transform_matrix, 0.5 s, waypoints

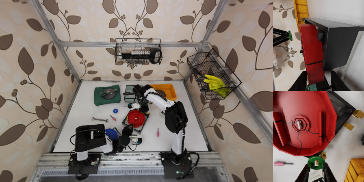R 313 -94 108, -1 -1 -100, 100 0 -1, 28. L 207 -2 46, 86 -41 -31, -28 14 -95, 43. Camera -121 -35 885, 63 -1 -78, -1 -100 0
right matrix: 0.000 1.000 -0.007 0.313 1.000 0.000 -0.014 -0.094 -0.014 -0.007 -1.000 0.108; gripper: 0.028
left matrix: -0.430 -0.283 0.857 0.207 -0.903 0.138 -0.407 -0.002 -0.003 -0.949 -0.315 0.046; gripper: 0.043

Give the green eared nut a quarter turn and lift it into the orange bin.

right matrix: -0.005 1.000 0.006 0.347 1.000 0.005 -0.003 -0.158 -0.003 0.006 -1.000 0.091; gripper: 0.021
left matrix: -0.416 -0.357 0.836 0.187 -0.909 0.144 -0.391 0.032 0.019 -0.923 -0.385 0.074; gripper: 0.044
